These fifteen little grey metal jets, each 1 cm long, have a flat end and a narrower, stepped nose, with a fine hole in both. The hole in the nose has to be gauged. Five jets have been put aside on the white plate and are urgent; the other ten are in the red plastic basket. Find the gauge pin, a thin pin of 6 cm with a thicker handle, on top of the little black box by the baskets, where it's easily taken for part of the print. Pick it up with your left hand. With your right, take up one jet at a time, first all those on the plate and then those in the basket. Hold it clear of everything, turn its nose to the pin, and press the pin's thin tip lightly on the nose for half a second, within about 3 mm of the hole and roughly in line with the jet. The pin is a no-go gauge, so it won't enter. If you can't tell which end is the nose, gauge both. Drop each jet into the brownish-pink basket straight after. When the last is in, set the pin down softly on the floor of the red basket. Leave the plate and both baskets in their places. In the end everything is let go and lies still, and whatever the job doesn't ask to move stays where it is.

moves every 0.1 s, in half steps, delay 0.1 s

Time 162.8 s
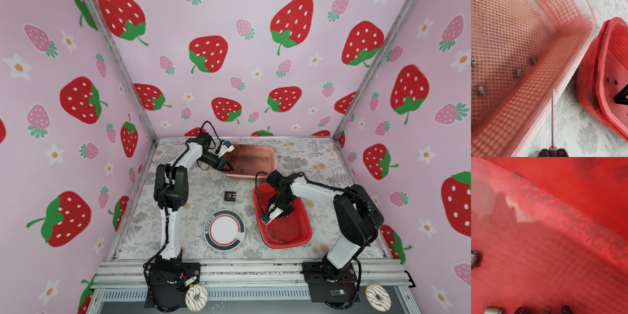C551 R546715338487599489435499576022 L498691386581558493540436434004

R501506498
R501506498
R501506498
R501506498
R501506498
R501506498
R501506498
R500502500
R500498500500500500500
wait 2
R500500500500500500484
R500500500500500500484
R496500505502500501493
R498498503
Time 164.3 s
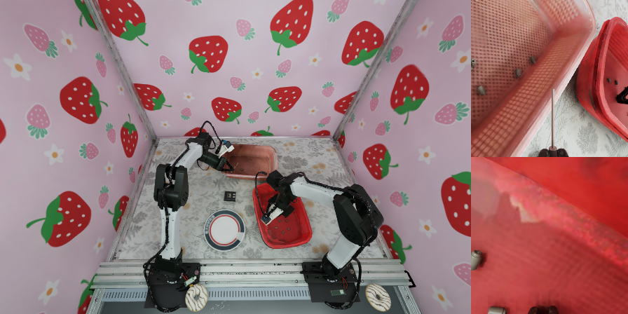C551 R546715337487599489435500576006 L498691386581558493540436434004

hold
R498500503
R498500503502500501506
R498500503
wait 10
R498480503502502501500
R499460502502504501500
R487412520507528500500
R479364534514552501500
R468340559520586503500
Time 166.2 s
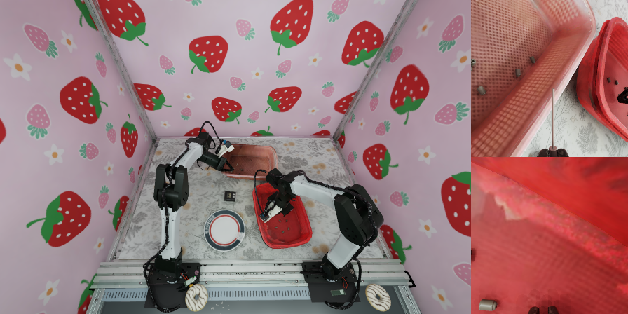C551 R543710340485599492439497579006 L498691386581558493540436434004

R468342569520614503500
R469382580516632509500
R471418588514642515500
R472464599511644526500
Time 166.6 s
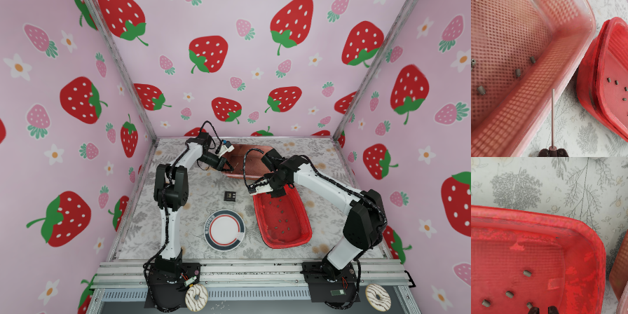C551 R533687355479596517485479597006 L498691386581558493540436434004

R466486610515646534500
R461486624524642548500
R453474635531640559500
R448464644537636571500
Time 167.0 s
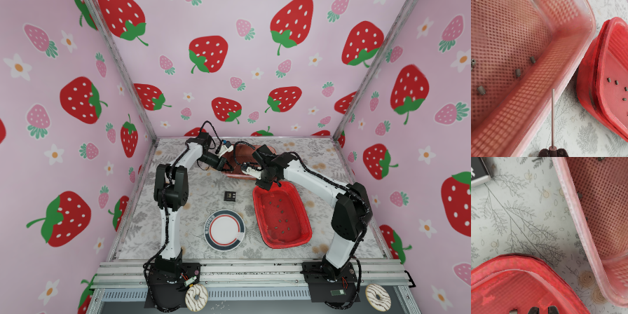C551 R527689370485593534551478583006 L498691386581558493540436434004

R443458648541632579500
R443456640537626586500
R442452632534620591500
R446446610526614595500
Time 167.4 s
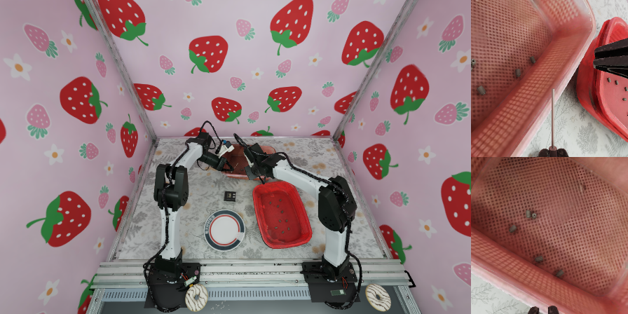C551 R519691388486582555593492535006 L498691386581558493540436434004

R449442590519608600500
R456444555510598596500
R460448530503588592500
R466452515501566571500
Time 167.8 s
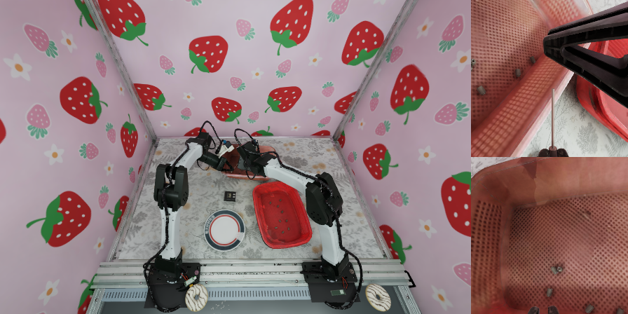C551 R512690398485573566594532486005 L498691386581558493540436434004

R472456507503546552500
R483460509506530532500
R490462510508520519500
R496464515509514512500
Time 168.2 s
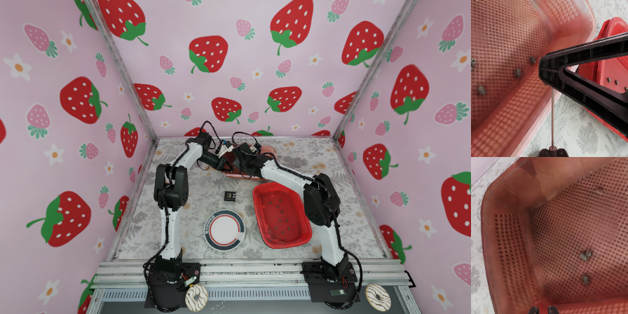C551 R507689397482572567579551467005 L498691386581558493540436434004

R499464517510510507500
R501464518511508506500
R501464518510506503500
R501464518510506503500
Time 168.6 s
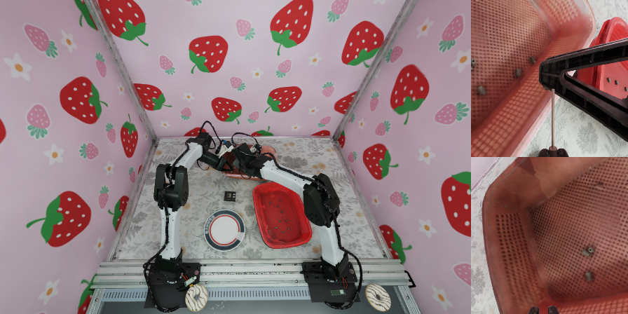C551 R507689397482572567577553464005 L498691386581558493540436434004

R501464518510506503500
R502466517510506503500
R501468516509504504500
R499470512509504504500
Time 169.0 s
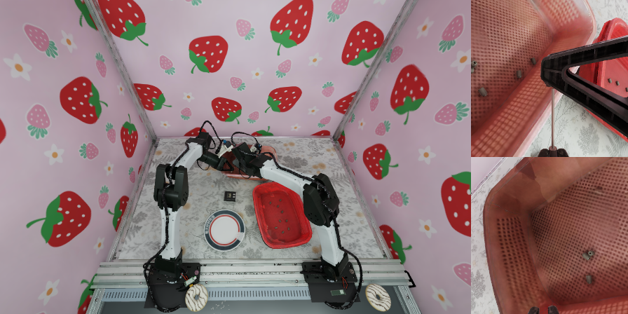C551 R507688397484571568577552464005 L498691387581558493540437434004

R497476510506502505500
R503494502
R505506494
R505506494
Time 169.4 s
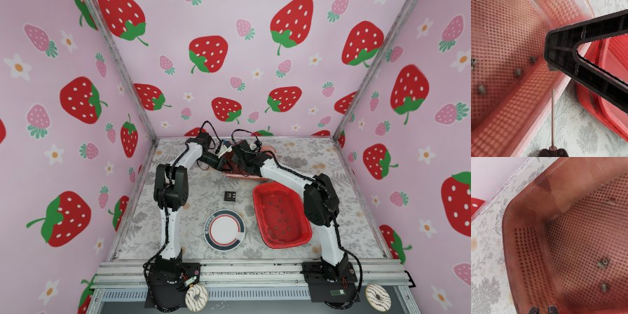C551 R506684400483567572575556465005 L498691386581558493540436434004

R505508494
R505506494
R505506494
R505506494
R504506495
R504504495
R502502497
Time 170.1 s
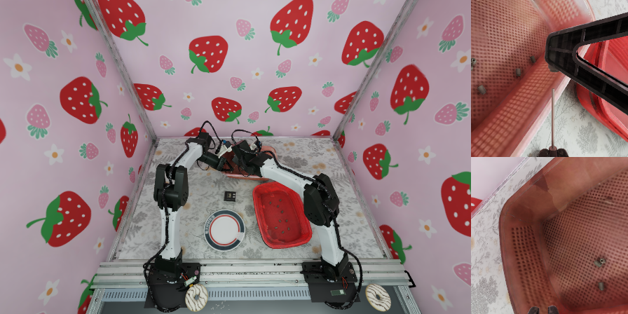C551 R506684399483568571575555465005 L498691386581558493540436434004

R501502496
hold
hold
hold
hold
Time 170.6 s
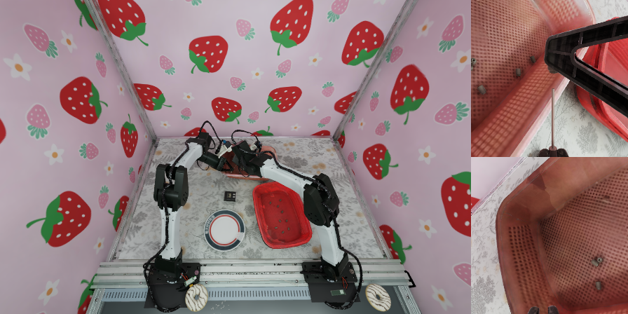C551 R507685399484569571576555464005 L498691386581558493540436434004

R500496500
R500496500
R500494500
R499494502
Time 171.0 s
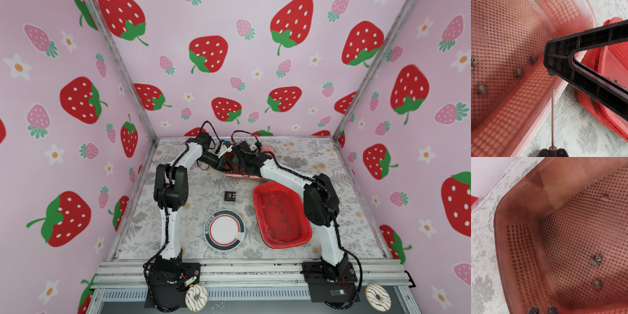C551 R507685399483569570576554464005 L498691386581558493540436434004

R499494502
R499496502
R499496502
hold
L502498501501500498497
L503496502502500497497
L505496504505500496497
L506496505505500496497
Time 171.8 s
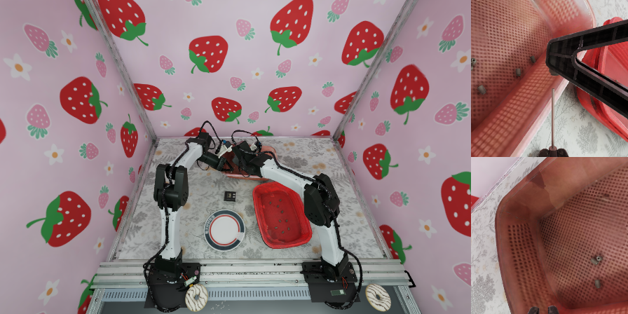C551 R507685399483569570576555464005 L498691386581558493540436434004

L505496504
L503494502
L502494501
L502494501
